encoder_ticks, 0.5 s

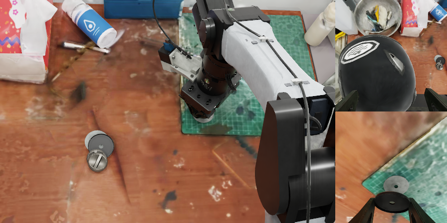R joints 8 118 90 -63 0 -39, 381 -177 46, -1 0 -100, 73 -68 0, 47. L joints 13 78 99 -83 5 12, 281 279 299, 47 2 -88, 1 -100 -2, 92. Camera 8 0 798, 43 -13 -89, -6 -99 11
2137,3387,3075,1329,2049,1604,47,2198,2935,3171,1103,2108,2181,92

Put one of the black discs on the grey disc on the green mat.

2126,3417,3064,1361,2048,1612,32,2198,2935,3171,1103,2108,2181,92
